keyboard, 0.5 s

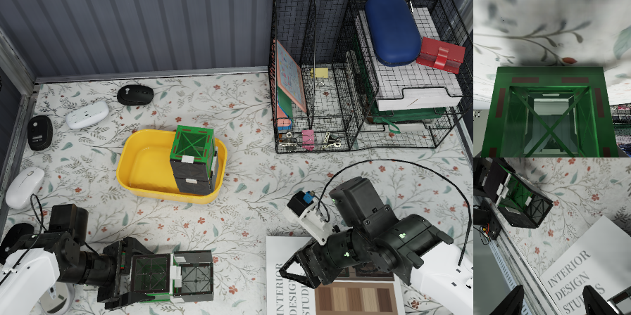R 95 729 185, -67 74 -2, 59 55 60, 56. L -185 802 179, 71 70 3, -5 0 100, 77. Camera 864, -1 87 49, 100 1 0

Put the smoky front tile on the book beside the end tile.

R> a59 r3 s17 i8 q17 l7 x10 L> d1 x41
